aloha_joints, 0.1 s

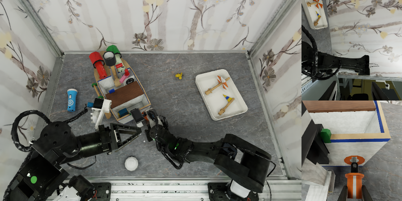R joints 59 105 45 31 25 17, 296 43 56, 76 43 -49, 48 -88 -3, 20. L joints -36 42 59 -26 36 -76, 142 79 377, 30 -94 -16, -11 -20 97, 54. Camera 2 36 858, 45 0 -89, 0 -100 0
[-0.627, 0.734, 1.027, -0.458, 0.636, -1.332, 0.53, 1.032, 1.827, 0.790, 0.542, 0.441, 0.296, 0.20]

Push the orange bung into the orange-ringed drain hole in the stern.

[-0.627, 0.734, 1.027, -0.458, 0.636, -1.333, 0.53, 1.025, 1.827, 0.822, 0.536, 0.437, 0.291, 0.00]
